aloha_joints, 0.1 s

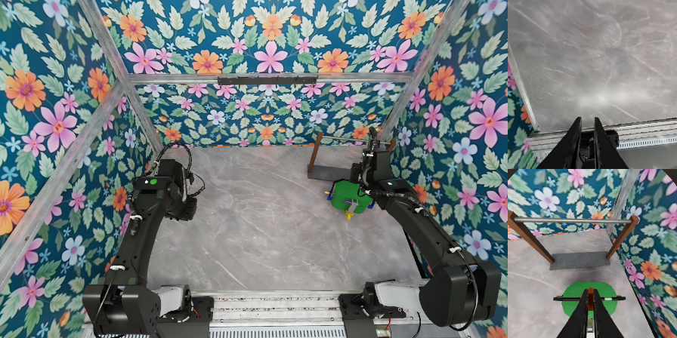R joints 6 74 63 -27 22 10, 390 -323 252, 76 -29 -57, -29 -95 10, 8. L joints 0 73 73 -75 2 9, 251 294 205, 25 -4 -97, -17 -98 0, 18. Camera -114 71 888, 63 0 -78, -2 -100 -1
[-0.008, 1.279, 1.272, -1.308, 0.043, 0.149, 0.19, 0.108, 1.291, 1.104, -0.464, 0.378, 0.176, 0.08]

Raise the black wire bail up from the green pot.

[-0.008, 1.279, 1.272, -1.308, 0.043, 0.149, 0.19, 0.052, 1.422, 1.228, -0.336, 0.199, 0.118, 0.00]
